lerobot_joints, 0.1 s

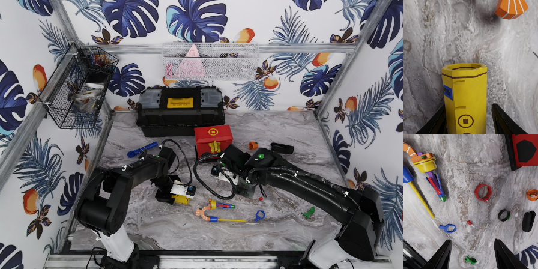R joints 50 91 79 -68 16 -23, 239 -86 175, 31 -4 -95, 90 -30 31, 53. L joints -19 98 54 -44 16 85, 250 170 30, -7 -26 -96, -97 24 1, 55. Camera -122 54 900, 63 1 -78, 1 -100 0
{"right_j1.pos": 50.5, "right_j2.pos": 90.8, "right_j3.pos": 79.5, "right_j4.pos": -68.1, "right_j5.pos": 15.6, "right_j6.pos": -22.9, "right_grip.pos": 58, "left_j1.pos": -18.8, "left_j2.pos": 98.4, "left_j3.pos": 53.8, "left_j4.pos": -44.4, "left_j5.pos": 16.2, "left_j6.pos": 84.9, "left_grip.pos": 59}

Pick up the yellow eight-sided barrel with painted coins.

{"right_j1.pos": 50.5, "right_j2.pos": 90.8, "right_j3.pos": 79.5, "right_j4.pos": -68.1, "right_j5.pos": 15.6, "right_j6.pos": -22.9, "right_grip.pos": 58, "left_j1.pos": -18.8, "left_j2.pos": 98.3, "left_j3.pos": 53.4, "left_j4.pos": -43.0, "left_j5.pos": 16.3, "left_j6.pos": 83.6, "left_grip.pos": 60}
